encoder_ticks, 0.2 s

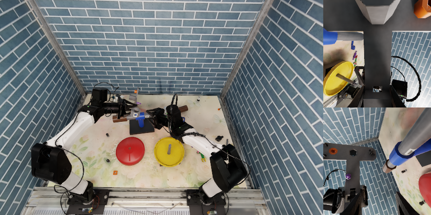R joints 32 90 59 12 -23 93, 371 0 229, 53 79 -31, -33 -15 -93, 50. L joints -12 92 78 -21 56 -72, 381 80 278, 27 -90 -34, 31 -25 92, 32. Camera -108 -59 899, 63 -1 -78, 0 -100 2
2410,3073,2718,2181,1783,3110,50,1911,3097,2934,1811,2680,1226,32

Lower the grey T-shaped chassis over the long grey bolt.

2444,3114,2702,2379,1868,3222,50,1909,3107,2924,1862,2714,1215,0
